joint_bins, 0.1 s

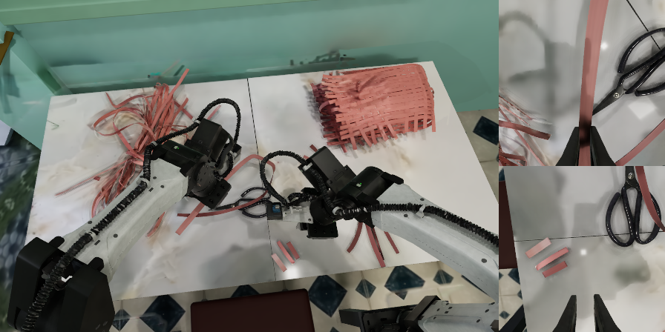R joints 33 91 61 -48 -16 -52, 239 -99 81, 2 33 -94, 100 -6 0, 18. L joints -32 111 84 -54 2 11, 337 94 72, 12 -11 -99, -69 -73 0, 11. Camera 92 33 763, 40 -5 -92, -11 -99 0

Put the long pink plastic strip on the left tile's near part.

128 128 128 128 128 128 48 129 117 114 130 130 135 0
